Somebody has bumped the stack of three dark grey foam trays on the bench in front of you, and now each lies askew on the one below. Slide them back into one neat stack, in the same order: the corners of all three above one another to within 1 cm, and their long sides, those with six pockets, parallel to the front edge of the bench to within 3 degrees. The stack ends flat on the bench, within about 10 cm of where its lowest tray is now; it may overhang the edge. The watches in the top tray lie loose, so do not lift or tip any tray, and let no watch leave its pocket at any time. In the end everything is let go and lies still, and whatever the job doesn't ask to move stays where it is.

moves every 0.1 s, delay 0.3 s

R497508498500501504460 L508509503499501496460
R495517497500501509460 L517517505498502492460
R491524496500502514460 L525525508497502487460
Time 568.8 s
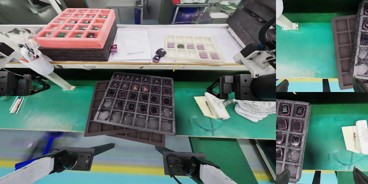C562 R576570287500590544600501498092 L406569292503589545600498497092

R487524496503501517460 L533526509497503483460
R484520496504501518460 L534525509498503482460
R483521497504501519478 L535525509497503480479
R482522499504501520500 L536527509497504479500
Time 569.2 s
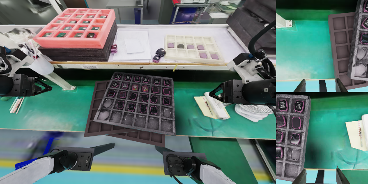C562 R575579286493591540599510494022 L410577294510591541599490497022

R483519499504501519500 L533523509497504481500
R483519500504501520500 L534525509496504480500
R482520502504501521500 L534526510496505478500
R484516502504500519500 L530523507495504481500
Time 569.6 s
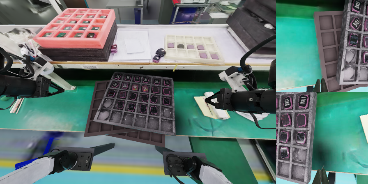C562 R572588284480589541596525491000 L417585297525589539597475495000

R483517503504501521500 L530524507495505479500
R483520506504501522500 L531524510496505477500
R485516504503501519500 L527519507496505481500
R484518506502501521500 L526520507495505479500
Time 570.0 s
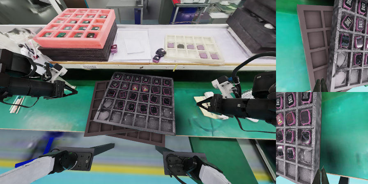C562 R569597284466584541590542488000 L424595300540585534591459495000

R486518509503501521500 L525518509497505479500
R487516507502501519500 L522516507496504481500
R487513506502501519500 L519514504496504482500
R488509508503501517500 L516509506498503483500
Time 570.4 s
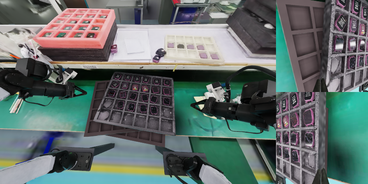C562 R566605285453577544581558487000 L431603304556578529582443494000

R489510507502501516500 L515509506498503483500
R490508506502501514500 L513508505498503485500
R492504505502501512500 L510505504499502487500
R493503505502501511500 L507503504499502489500
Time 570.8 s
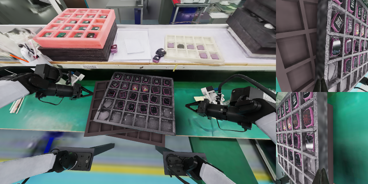C562 R563611287442568544570569485000 L435610306568570524573432494000

R494502505502500510500 L506502504499501490500
R494503504502500510500 L505503505500501490500
R495503505503501510500 L505502505500502490500
R495503504503501509500 L504503503500501491500
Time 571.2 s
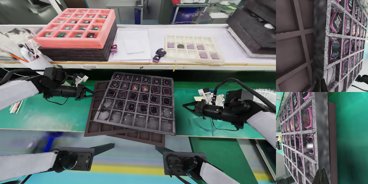C562 R562614288437563545563576484000 L438613307574564520566425495000

R495500503502500507500 L503500503501501493500
R496498502502500505500 L502497502502501494500
R497496502502500504500 L501496502502501495500
R497496502502500504500 L501497502502501496500
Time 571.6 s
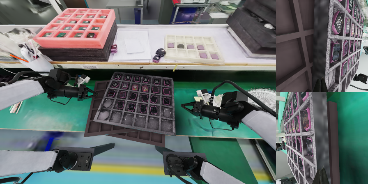C562 R561617289433559546558579483000 L439615308578559519561421496000

R498497502502500503500 L500497502502501497500
R498497502502500503500 L500497502502501497500
R498498502502500502500 L500498502502501497500
R498498501 L501498502
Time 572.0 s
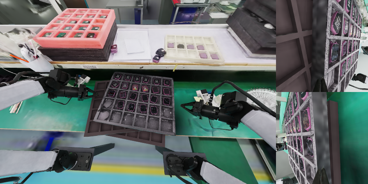C562 R561617289432558546557580483000 L439615308579558519560420496000

R499499500 L501498502
L500498501
hold
hold
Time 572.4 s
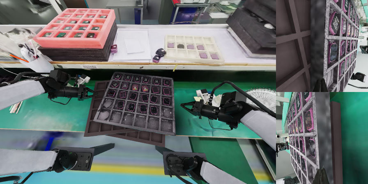C562 R560616290431555547555582484000 L439615308581555519557418495000

hold
R496511504501496500500 L505509503500502501500
R491521508501493500500 L511519506500505501500
R486529509500492499500 L517527506499506502500
R481528507499492499500 L521526504499507502500
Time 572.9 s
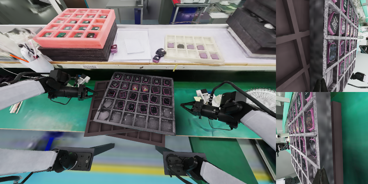C562 R560616291431555547555582485000 L439615309581555519557418494000

R485518504499494499500 L517517501499505502500
R486505505499495500500 L517505500499505501500
R485495508502494500500 L519495501501505500500
R486492507503494502500 L520492500501505498500
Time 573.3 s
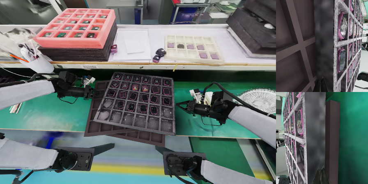C562 R557624294428555543556582490000 L443622311582555515557418490000

R488490506503495503500 L518490500501504497500
R486489506503495504500 L520489499500505495500
R484488505504494505500 L522488498500506494500
R482487505504494506500 L525486497500506493500
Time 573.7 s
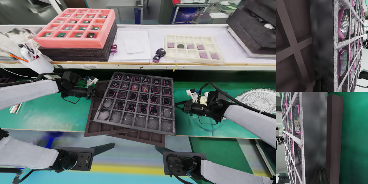C562 R554625294427555540556582490000 L446623311582555513556418489000

R480485504504493507500 L527485495501507492500
R478485504504493508500 L528484494500507492500
R479485504504493508500 L528484495501507492500
R479485504504493508500 L528484495501507492500
R479485504504493508500 L528484495500507492500
R479485504504493508500 L528485495500507492500
R479485504504493508500 L528484495501507492500
R479485504504493508500 L528484495501507492500
R479485504504493508500 L528485495501507492500
R479485504504493508500 L528484495501507492500
R471480506505490510500 L519485485499504492500
R463475508506486513500 L509485476498501492500
R454475512506482513500 L500485469498497492500
R447476514505480513500 L493485466498495491500
R445476514505479513500 L492486468499494491500
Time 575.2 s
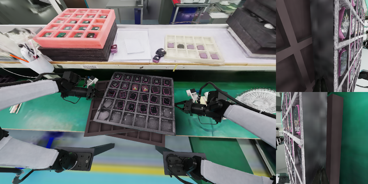C562 R554625294426555540556582491000 L445623310582555513557418489000

R444476514504479513500 L493487470500493491500
R443476513504480514500 L494487469500493491500
R443476512504480514500 L495487471500493491500
R450476506503484513500 L503488477500497491500
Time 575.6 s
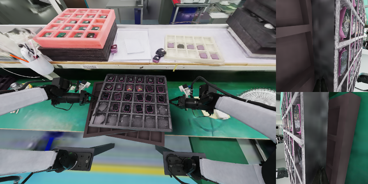C562 R545625300421555529557582499000 L435623303580555524557418498000

R453476504503485513500 L506488480501498491500
R455476502502486513500 L508488481501498491500
R454476503502485513500 L508488480501498491500
R456477501502486513500 L510489482501499491500
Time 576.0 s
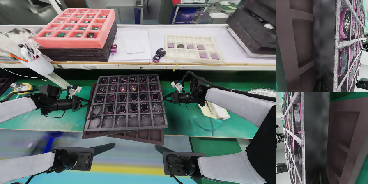C562 R538625304419554521556583505000 L428623298576556533558418504000

R459476499502487513500 L513489485501501491500
R460477498502488513500 L514489486501501491500
R460477498502488513500 L514489486500501491500
R459477498502488513500 L514489486500501491500
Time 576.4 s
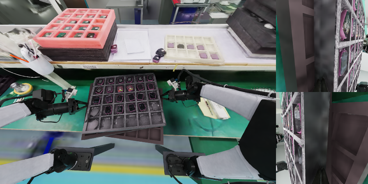C562 R534625307417554516556583508000 L424623295573556539557418508000

R459477497502488513500 L514489486500501490500
R460477496501488513500 L515489486501501490500
R462477495501489513500 L517489488501502490500
R465477495502489513500 L519489490501503491500
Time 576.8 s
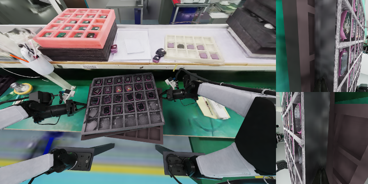C562 R532625308417554514555583510000 L423623293572556541557419510000

R466477494501490513500 L520489491501504490500
R466477494502490513500 L520489491501504490500
R466477494502490513500 L520489491501504490500
R466477493501490513500 L520489491501504490500
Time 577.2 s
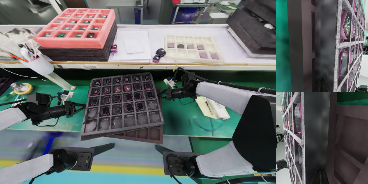C562 R530625308417554513555583510000 L422623292571556543557419512000

R466477493501490513500 L520489491501504490500
R466477493502490513500 L520489491501504490500
R461476492501488513500 L518490486500502490500
R455475489500487514500 L516491481499500490500
R452475490501486514500 L513491478500498490500
R452475489501486514500 L513491478500498489500
R453475489500486515500 L514491480500499489500
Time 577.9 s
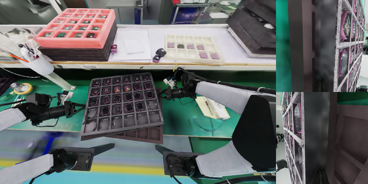C562 R530625308417554512555583511000 L421623292570556544557419513000

R454476489500486515500 L515491482501501489500
R457475489500487515500 L517491485501502489500
R457475488500487514500 L517491486502503490500
R457475488500487514500 L517491486502502490500
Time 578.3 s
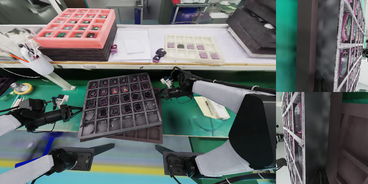C562 R526625309416554509554583513000 L418623287567556549555419518000

R456476487500487514500 L516491486502502491500
R457475487500487514500 L517491487502503491500
R460475487500488514500 L519491489502503490500
R462475488500489515500 L521491491502504490500
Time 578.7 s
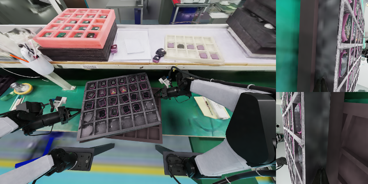C562 R524625309416554507554583514000 L416623285566556550554418519000

R462475488500489515500 L521492492502504490500
R462475488500489515500 L521491492502504490500
R463475487500489515500 L521491492501504490500
R463475487500489515500 L521491492501504490500
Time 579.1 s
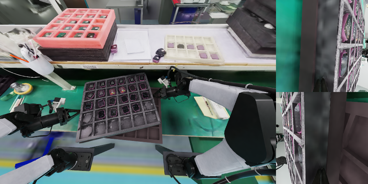C562 R523625309416554506554583515000 L416623284566556551555419519000

R462475487500489515500 L521491492501503490500
R462475487500489515500 L521491492501503489500
R461476487499488514500 L520492490500502490500
R459476487499488514500 L518493488500502490500
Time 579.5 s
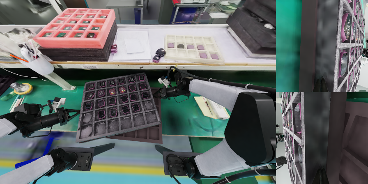C562 R523625309416554506554583515000 L416623284565556551555419518000

R457476489500487514500 L517494486500501490500
R457476488500487514500 L516495485500501491500
R459476488501488514500 L517494487501502491500
R461476488501489514500 L519494489501503491500
R462477487500489514500 L520495491501503491500
